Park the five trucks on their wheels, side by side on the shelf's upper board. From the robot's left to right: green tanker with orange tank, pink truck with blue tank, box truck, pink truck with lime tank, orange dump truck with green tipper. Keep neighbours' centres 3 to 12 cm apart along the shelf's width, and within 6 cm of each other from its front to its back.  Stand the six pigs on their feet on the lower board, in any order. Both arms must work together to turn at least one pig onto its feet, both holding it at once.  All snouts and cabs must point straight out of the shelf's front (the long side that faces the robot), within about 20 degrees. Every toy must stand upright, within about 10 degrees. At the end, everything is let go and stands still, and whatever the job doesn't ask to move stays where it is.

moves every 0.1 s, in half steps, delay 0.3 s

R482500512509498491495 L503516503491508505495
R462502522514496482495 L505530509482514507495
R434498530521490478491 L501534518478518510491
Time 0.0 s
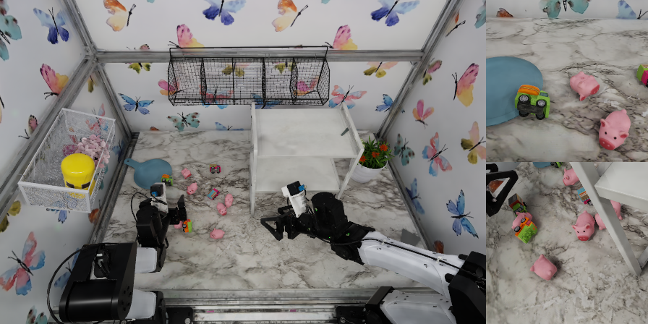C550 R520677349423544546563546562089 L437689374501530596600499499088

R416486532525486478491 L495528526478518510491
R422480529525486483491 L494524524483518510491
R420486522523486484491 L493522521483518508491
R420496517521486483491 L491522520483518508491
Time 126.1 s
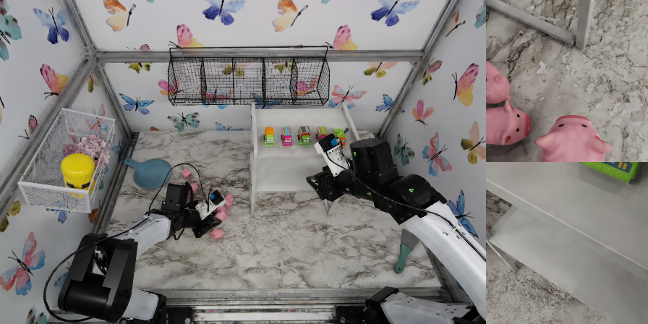C550 R548642359457563565583499556053 L481698357567568531544499410022

R450538454511454509500 L567472453493552482500
R454542451509456509500 L565468457494550480500
R458542446509456510500 L563466458494550480500
R459542445509456510500 L563464458495548478500
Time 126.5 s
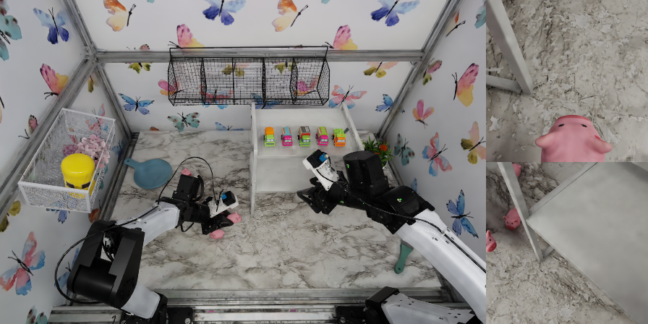C550 R541650354444562555570500571053 L492694354576564513518498402022

R463540444509458510500 L559466456495546478500
R466532448509462510500 L550470457492540479500
R470524454509468510500 L539474461490534483500
R478512466509476510500 L525484469490522487500
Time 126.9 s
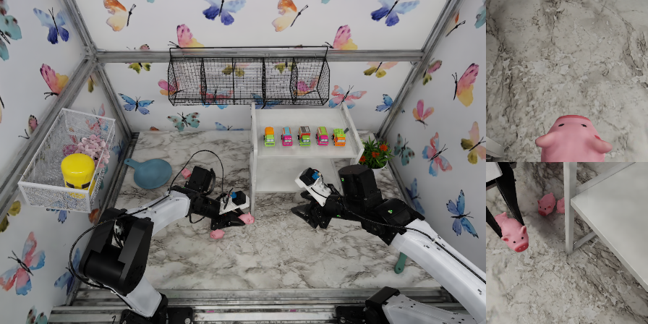C550 R537659348434561544556500583053 L502688351582556495494499400022

R483510470507480510500 L519486471490518489500
R486510472505482509500 L518488473489516491500
R487514470504482506500 L521488478489516491500
R489514471504484506500 L520488480491516491500
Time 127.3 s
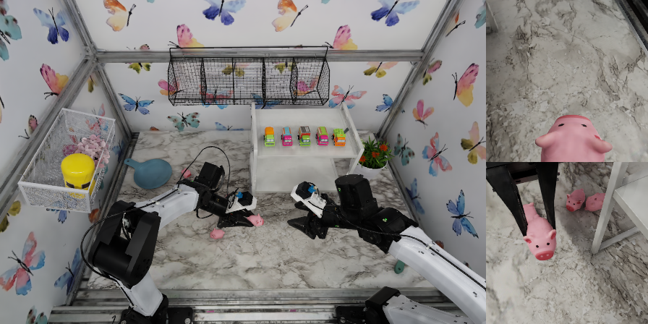C550 R534664343427558537545500589053 L508684348585550483479502402022

R489514471504484506500 L518490479491514491500
R489514471504484506500 L516490479490514493500
R489514471502484505500 L516492479488512492500
R490510474502486505500 L512494483488510492500
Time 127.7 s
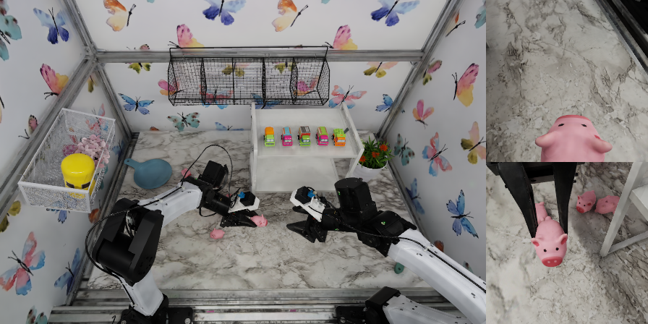C550 R533666341425557534540499592053 L511682347585547478473504404022

R492506479502490505500 L509498484489508495500
R493504482502492505500 L506500487488506497500
R495504482500492504500 L505498489490504498500
R495504482500492504500 L503500488487504499500
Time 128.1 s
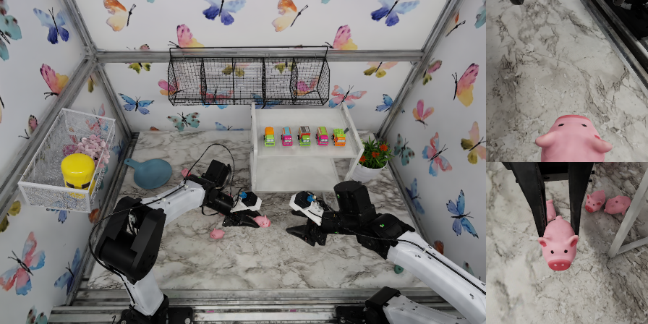C550 R533668339423556531537499593053 L512680345586545474469505405022

R495504482498494504500 L503500488487504499500
R496504485498494504500 L502502490489502500500
R495500491 L501502492494502499500
L500500496
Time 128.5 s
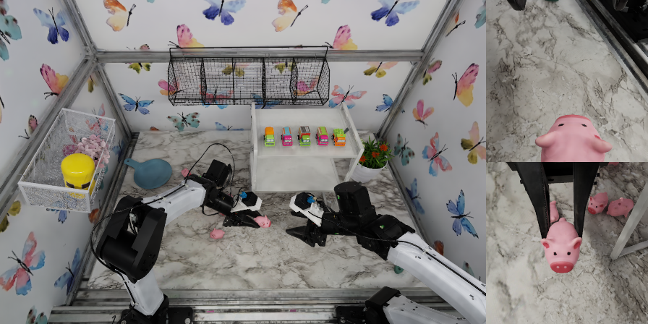C550 R532668338422555530535499594053 L513680345586544472468504405022

hold
hold
hold
hold
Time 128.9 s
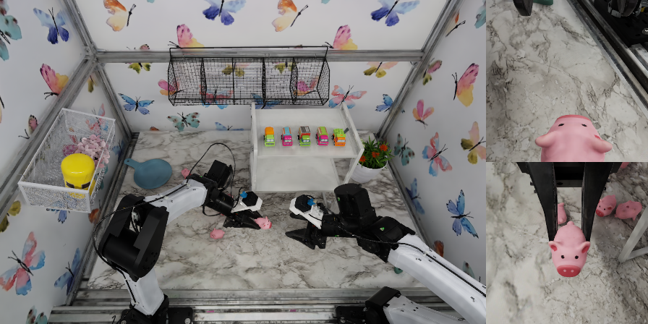C550 R532668337421554528533499594053 L513680344585542470467501406022

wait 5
R482500516502504505508
R464498532504506511508
R451514537500504509505
R448522538499506506500
R465514530500506504500
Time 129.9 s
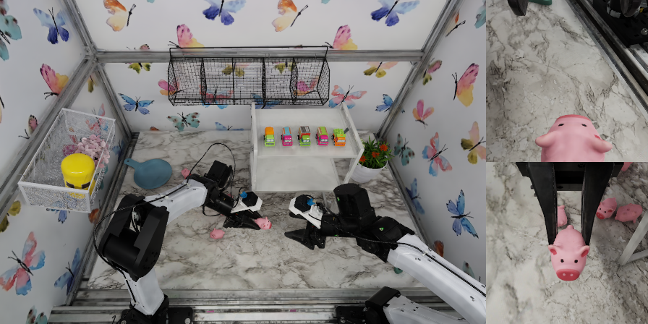C550 R530668337420553528532499595059 L513680344585542470466500406022

R470512524500506504500
R473510521501506503500
R472518518
R482514516
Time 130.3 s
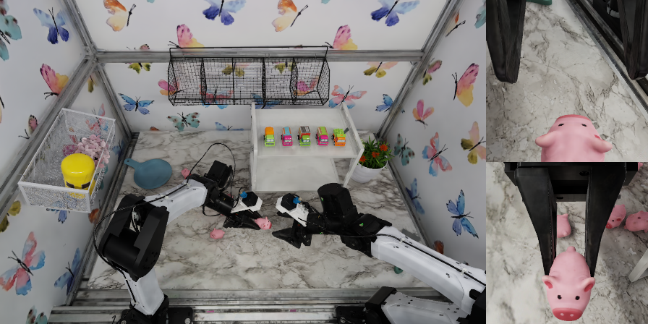C550 R523673340419552525531502595061 L513680344585542470466500406022

R486510516500506500500
R487508514500506500500
R486512511
R487512510
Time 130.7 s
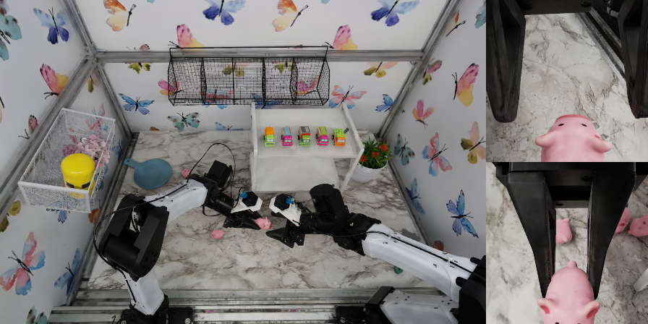C550 R519675341418552525531503595061 L513680344585542470466500406022

R489512510498504499500
R490514509
R491514509
R494508508499504497495
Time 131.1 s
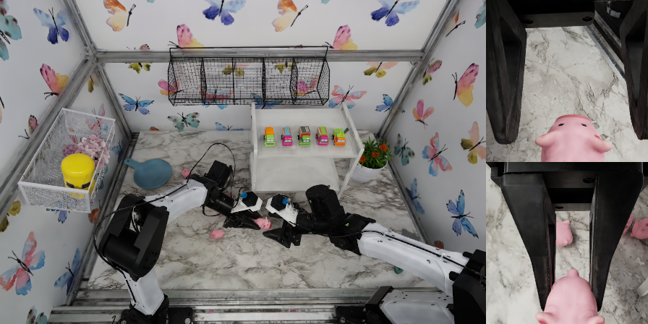C550 R517677341418552524531504595061 L513680344585542470466500406022

R499504508501504498495
R500502509501506498491
R500500509501504498491
R500500509500504500491
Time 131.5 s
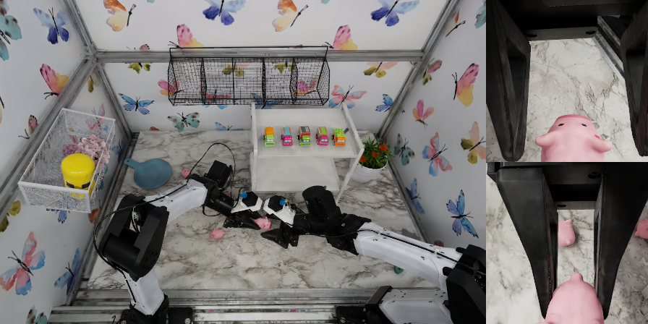C550 R516678341418553524530504595058 L513680344585542470466500406022

R499500508500504500491
R499498506500504500491
R500498504500502500491
R498496504500500500491
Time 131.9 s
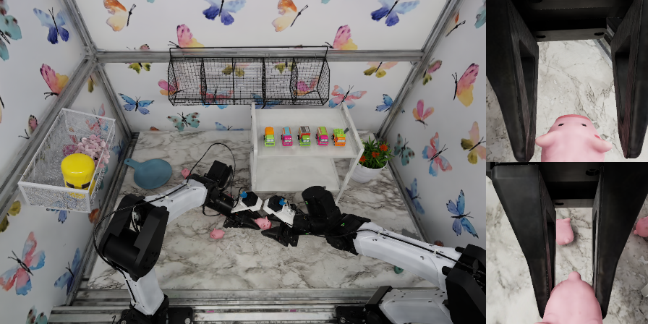C550 R516679342419553524531504595045 L513680344585542470466500406022

R499496502500500500491
R499496502500500500491
R499494502502500501491
R497494501502500501491
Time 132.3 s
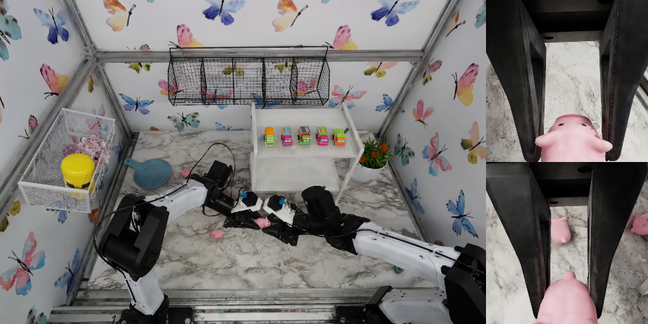C550 R516679342420554525533504594032 L513680344585542470466500406022

R499494502502500501491
R499494502502500501495
R499494502502500501495
R499494502502500501495
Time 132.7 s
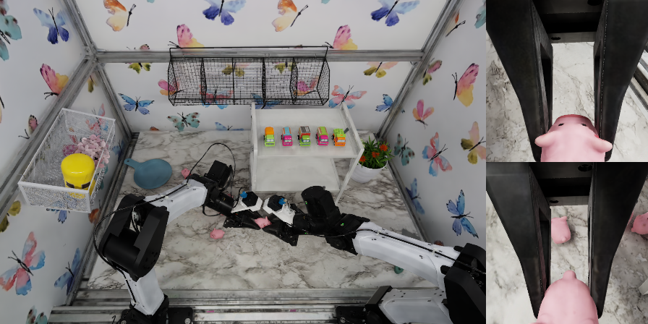C550 R516679342420554525533505594024 L513680344585542470466501406022

R499494502502500501506
R497494501
R497496501
R499496502
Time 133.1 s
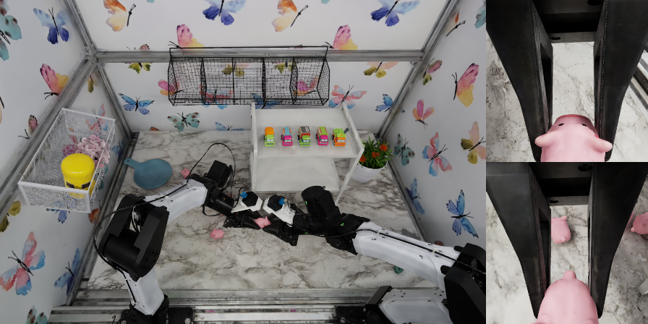C550 R516679342420554525533505594024 L513680344585542470466501406022

R497496501
R497496501
R497496501
R497496501
R499496502
R499496502
R499496502
R497496501
R499496502 L501500498500500500519
R499496502 L501500498500500500519
L501500498500500500512
R502508495
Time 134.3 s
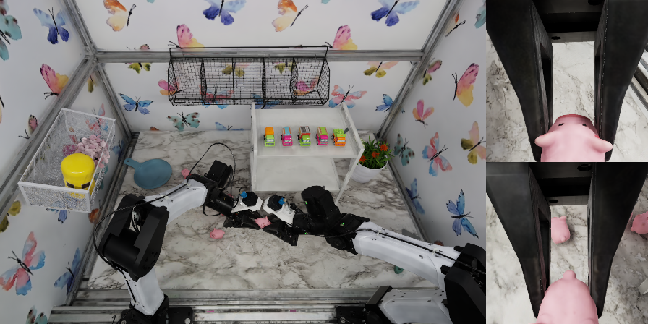C550 R516679342420554525533504594024 L513680344585542470466501406025

R505512494
R505512494495500498500
R505512494 L483496495495500502500
R505512494 L465492491491502505500
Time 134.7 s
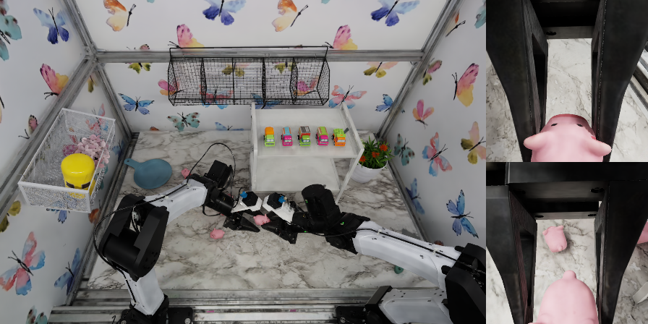C550 R515677344419552527533503594024 L513680344585542470466501406040

R517514497494506493500 L455490498490500509500
R527514503493514490500 L448486508491498511500
R530512511494522489500 L447492516486492518500
R529506517494526489500 L447498520483486523500
R523508523494530489500 L450504524480480530510
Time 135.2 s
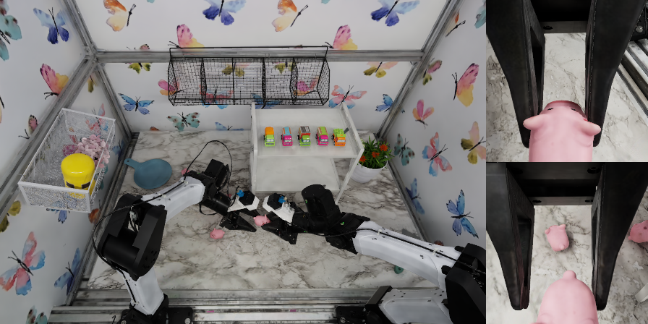C550 R516678343419553526533503594024 L510679344585544469467498406040

R520506529496532489500 L452506525476478533510
R513500530497534492500 L455510522473474536506
R510496533499534493500 L455512522470470539500
R507494534501536494500 L454516519469466541500
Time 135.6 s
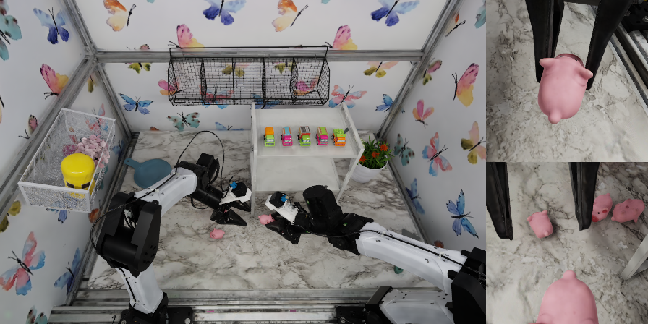C550 R519679345425558533543504590024 L503678348582550473474491404046

R509496535501536494500 L455514522469464541500
R510498533501536494500 L454512525472460538500
R511500534501538494500 L453510527472460538500
R511500534501538494500 L453512532475458537500
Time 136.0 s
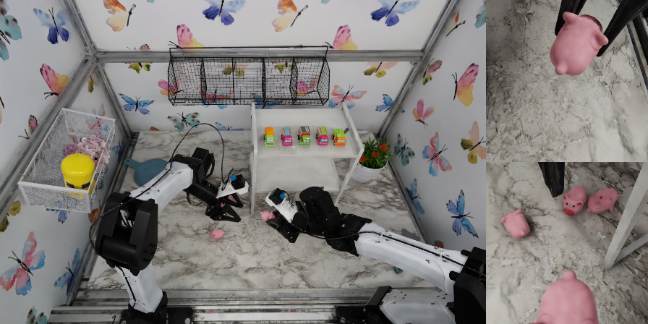C550 R520679348433560543555502583024 L497679352576561478490477403049

R513498534502538495500 L457512538477456536500
R515494535504538495500 L458520540478454534500
R516494533504538495500 L458528545476454533500
R515490531505538498500 L458530549479452532500
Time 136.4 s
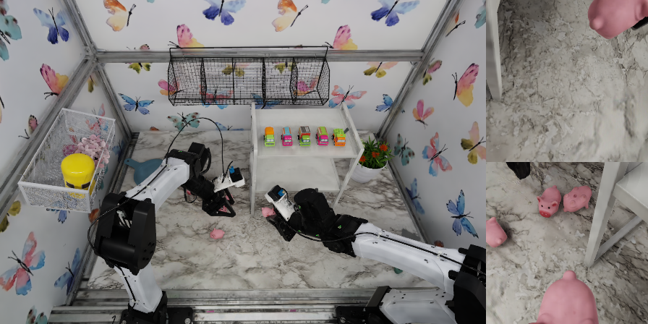C550 R521679350441562552567501574024 L492680357568572484512468406049

R515490531505538498500 L459528554481452533500
R516488529507538499500 L459526554484450532500
R516486527509538500500 L459524558486450531500
R517484525509538500500 L457524557487448529500
